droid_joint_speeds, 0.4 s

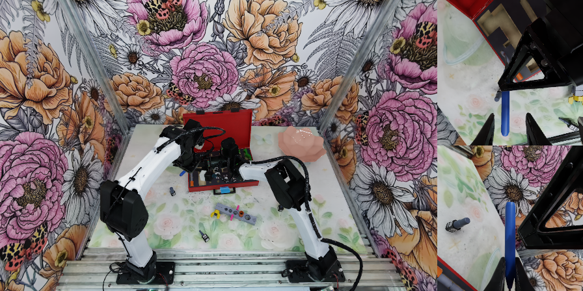R joints 37 135 89 34 -59 -75, 374 159 147, -12 99 -10, 40 14 90, 11. L joints -25 101 96 -74 -8 7, 340 169 192, 25 4 -97, -50 -85 -16, 34. Camera -137 54 881, 65 -1 -76, -1 -100 1

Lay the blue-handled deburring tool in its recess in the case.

[0.00, 0.00, 0.00, 0.02, -0.01, 0.00, 1.00, 0.00, 0.00, -0.01, 0.00, 0.00, 0.00, 0.63]
